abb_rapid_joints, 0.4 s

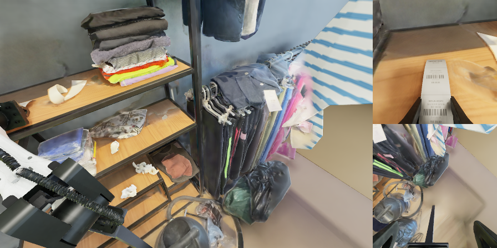R joints -12 77 99 -85 -6 -10, 274 -445 595, 46 0 -89, -1 -100 -1, 94. L joints 76 40 57 -46 35 19, 148 591 605, 73 56 -39, 59 -80 -3, 34. Camera -85 9 840, 70 21 -68, 21 -97 -9
T_ROB_R: MoveAbsJ [-12.4,77.5,98.9,-84.7,-5.7,-10.3], vmax, fine, tool0;
T_ROB_R: g_MoveTo 94.0;
T_ROB_L: MoveAbsJ [76.1,40.1,57.4,-45.8,35.1,19.1], vmax, fine, tool0;
T_ROB_L: g_MoveTo 34.4;

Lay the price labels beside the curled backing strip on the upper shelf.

T_ROB_L: MoveAbsJ [76.9,41.7,57.5,-43.2,39.8,19.5], vmax, fine, tool0;
T_ROB_L: g_MoveTo 29.0;
